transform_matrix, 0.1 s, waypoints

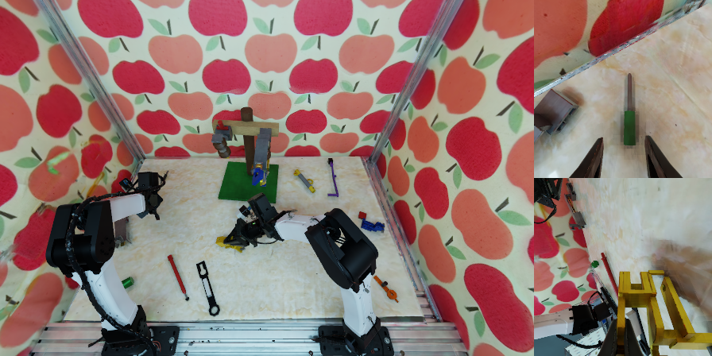R 271 81 69, -15 85 -50, -6 -51 -86, 6. L 442 444 45, 40 59 -70, 83 -56 0, 40. Camera -59 -56 798, 65 0 -76, 0 -100 0
right matrix: 0.987 -0.061 -0.150 0.271 0.098 -0.510 0.855 0.081 -0.128 -0.858 -0.497 0.069; gripper: 0.006
left matrix: 0.393 0.826 0.404 0.442 0.582 -0.563 0.587 0.444 0.712 0.005 -0.702 0.045; gripper: 0.040

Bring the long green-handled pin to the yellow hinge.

right matrix: 0.986 -0.063 -0.157 0.271 0.103 -0.512 0.853 0.080 -0.135 -0.857 -0.498 0.070; gripper: 0.000
left matrix: 0.424 0.806 0.413 0.454 0.582 -0.591 0.559 0.448 0.694 0.003 -0.720 0.019
